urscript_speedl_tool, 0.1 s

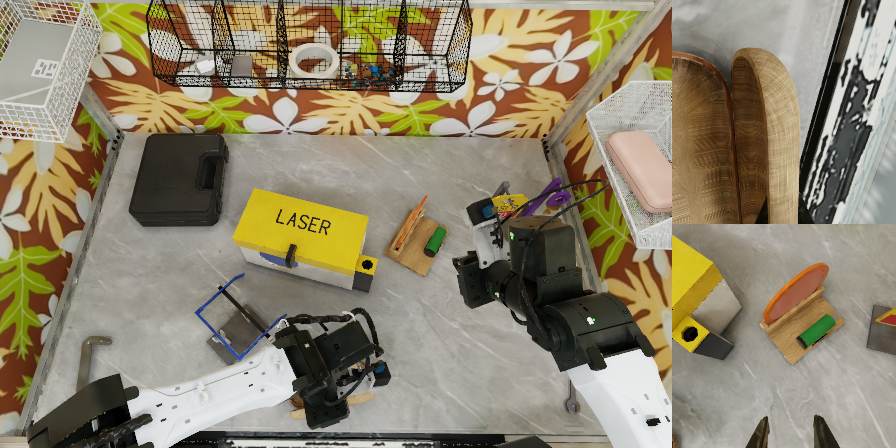R 218 601 241, -21 77 60, 94 0 33, 28. L 6 777 29, 24 92 -29, 22 -35 -91, 11. Camera 834, 1 89 46, 100 -1 0

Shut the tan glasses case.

speedl(in_tool([0.000, 0.000, 0.000, 0.00, 0.00, 0.00]), a=5) # right
rq_move(178) # right
speedl(in_tool([0.005, -0.019, -0.014, -0.52, 0.05, -0.13]), a=5) # left
rq_move(238) # left
